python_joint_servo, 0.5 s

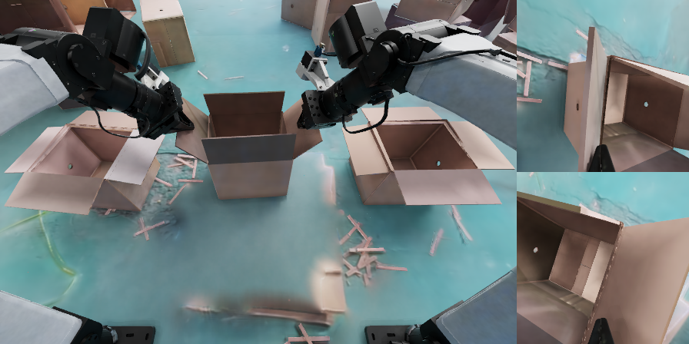R joints 22 104 99 -54 -16 6, 404 -98 211, 35 45 -82, 41 -86 -30, 0. L joints -15 99 94 -55 19 -36, 399 150 216, 37 -43 -82, 17 -84 52, 0. Camera 37 -7 554, 57 1 -82, 0 -100 -2
right.servo_j([0.380, 1.808, 1.725, -0.946, -0.281, 0.099])
right.gripper.move(0.000)
left.servo_j([-0.260, 1.721, 1.639, -0.965, 0.330, -0.635])
left.gripper.move(0.000)

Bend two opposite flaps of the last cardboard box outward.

right.servo_j([0.276, 1.729, 1.469, -0.784, -0.339, -0.014])
right.gripper.move(0.001)
left.servo_j([-0.151, 1.644, 1.388, -0.809, 0.396, -0.498])
